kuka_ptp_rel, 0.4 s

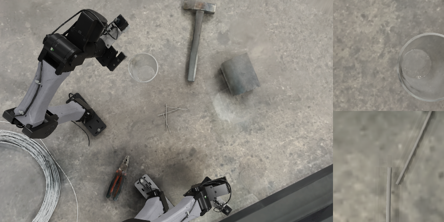R joints -21 72 35 -39 20 55, 187 -358 46, 6 -39 -92, -98 -20 2, 2. L joints 11 77 98 -84 5 10, 274 273 313, 45 1 -89, 0 -100 0, 92. Camera 241 -27 1134, 3 4 -100, 76 -65 0

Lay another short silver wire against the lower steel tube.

R: PTP_REL {A1 -6.39, A2 8.81, A3 4.32, A4 0.29, A5 1.48, A6 9.28}
R: GRIP(0.0)
